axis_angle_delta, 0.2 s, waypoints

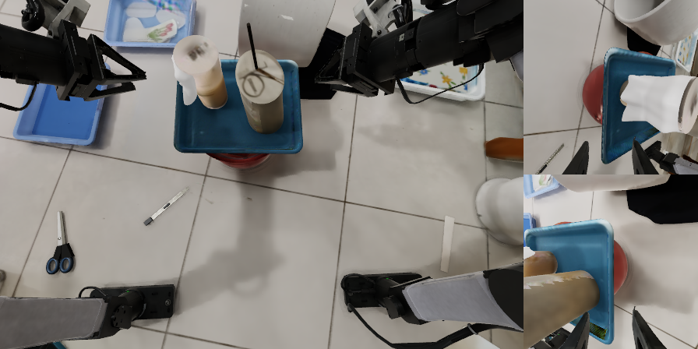R 431 -138 239, 27 48 -83, -3 -86 -51, 38. L 434 206 249, 29 -59 -75, 1 -78 62, 38. Camera 203 -1 557, 19 -3 -98, -4 -100 2

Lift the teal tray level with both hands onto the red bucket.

right position: -0.2 0.0 0.6; rotation: 0.29 -0.95 -0.11 1.1; gripper: 3.8
left gripper: 3.8
